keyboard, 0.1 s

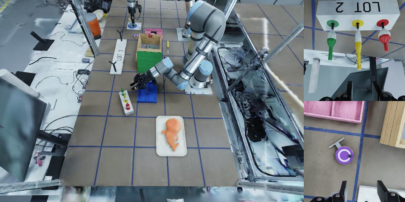R -172 826 1388, 1 100 0, 14 0 -99, 46. L -116 790 554, -81 49 -31, 36 0 -93, 33. Camera 1014, 3 87 48, 100 -3 0

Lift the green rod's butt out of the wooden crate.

R> d15 f4 s25 q6 L> x1
